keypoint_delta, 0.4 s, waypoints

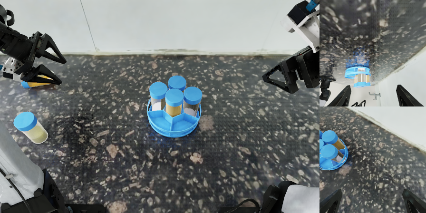R 269 351 358, -38 75 54, 83 1 56, 94. L -274 419 427, 57 82 10, -5 -8 100, 71. Camera 547, -1 81 59, 100 1 0

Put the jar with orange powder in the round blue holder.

R500500500500500500500500500 L371513518424521525455531521
